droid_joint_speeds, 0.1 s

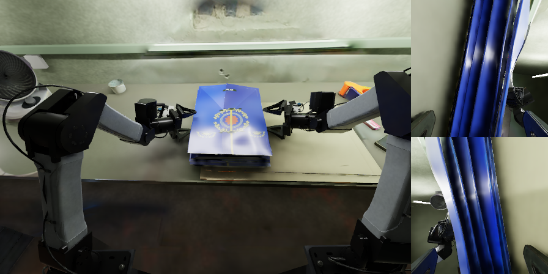R joints -4 121 61 21 -60 55, 462 -218 63, 45 84 -32, -15 -28 -95, 92. L joints -15 126 63 38 44 -72, 472 84 60, 46 -84 -30, 14 -27 95, 92. Camera -50 10 554, 66 3 -75, -1 -100 -5

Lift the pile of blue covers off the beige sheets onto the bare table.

[0.11, 0.04, 0.05, 0.10, 0.08, 0.13, 0.00, -0.10, 0.08, 0.14, -0.03, -0.08, -0.05, 0.00]
